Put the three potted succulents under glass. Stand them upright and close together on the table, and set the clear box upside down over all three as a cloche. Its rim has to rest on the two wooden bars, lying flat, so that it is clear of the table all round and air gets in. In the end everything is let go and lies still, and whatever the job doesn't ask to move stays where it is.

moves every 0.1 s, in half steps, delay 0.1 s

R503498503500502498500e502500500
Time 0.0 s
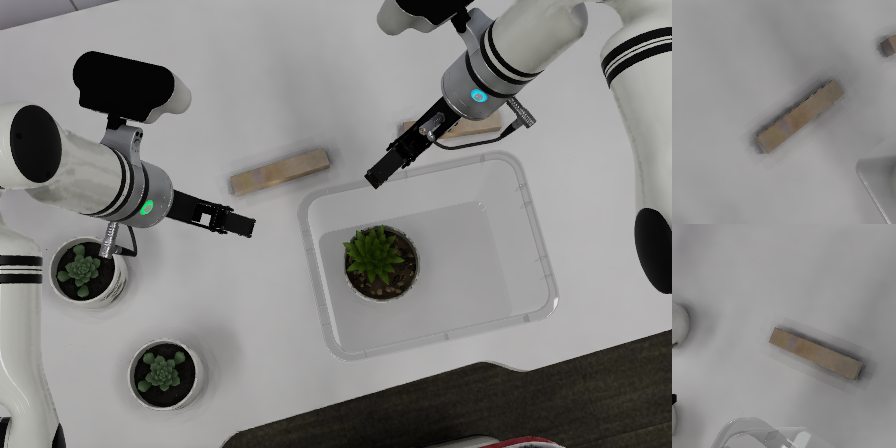C577 R516709315460590484565540565064e561630277 L469710300530595509591474469065e445639241

R515496514501508496500e508502500
R531492526504514493500e516504500
R547486536505520489500e527508498
R555480537507524487500e533510498
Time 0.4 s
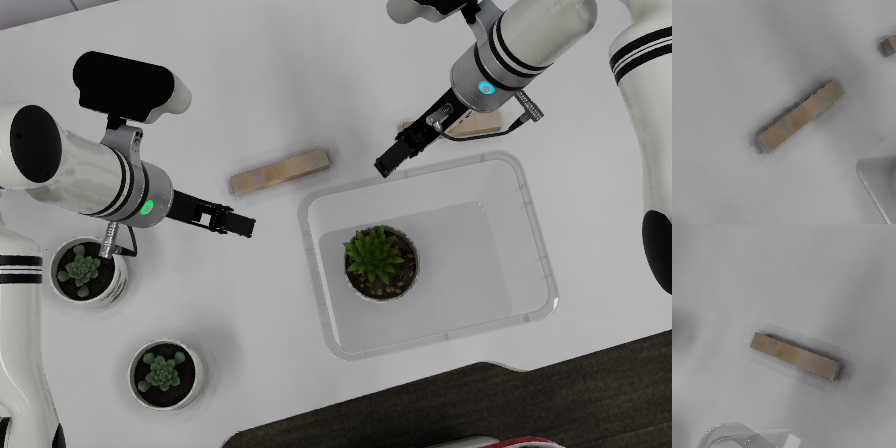C577 R521708319464593489573535559064e564631276 L469710300530595509591474469065e445639241

R561478537508528485500e540512495
R564478527508530485500e545512494
R564478517506528483500e549512493
R561480502506526483500e552510489
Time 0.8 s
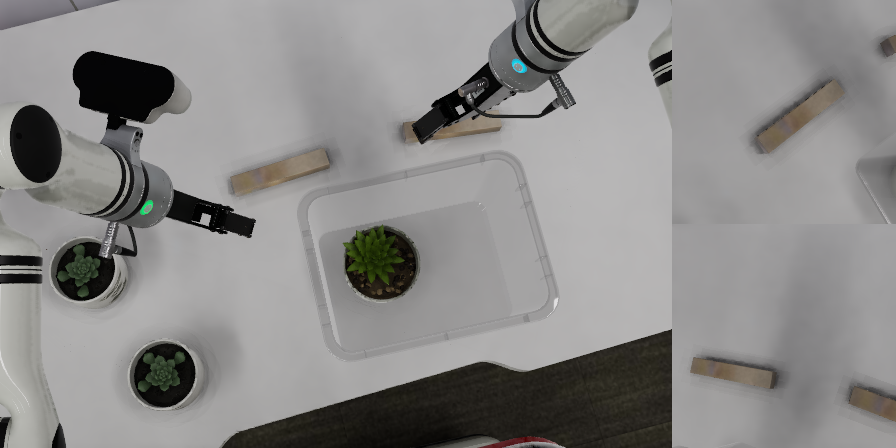C577 R533703324474597501587523544064e572633275 L469710300530595509591474469065e445639241

R555484484504524484500e555512486
R551492465502520484500e555512484
R549500450500518484500e554510482
R543504438497516485500e550508481
